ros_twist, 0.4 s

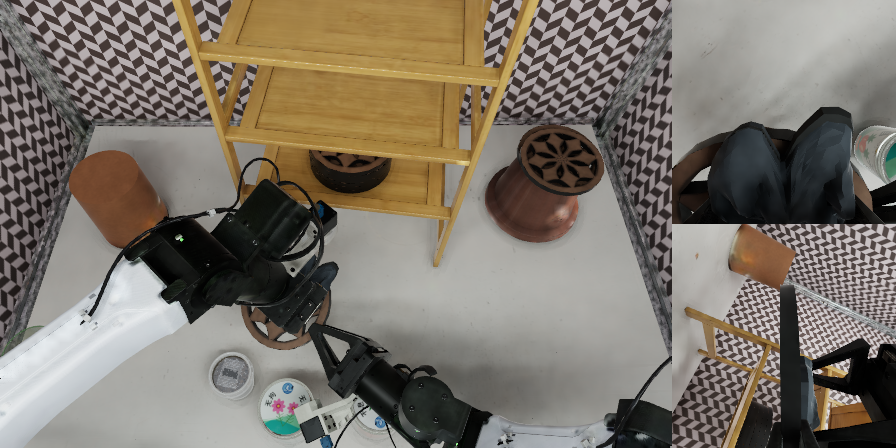R 214 22 182, 68 74 -5, -28 31 91, 9. L 265 56 211, 28 -29 -92, -67 -74 3, 73. Camera 2 -8 830, 51 1 -86, 1 -100 -1

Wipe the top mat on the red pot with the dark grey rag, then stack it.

right_twist: {linear: {x: 0.007, y: -0.007, z: 0.005}, angular: {x: 0.01, y: 0.01, z: 0.01}}
right_gripper: {position: 0.000}
left_twist: {linear: {x: -0.089, y: 0.080, z: -0.052}, angular: {x: 0.00, y: 0.00, z: 0.00}}
left_gripper: {position: 0.032}
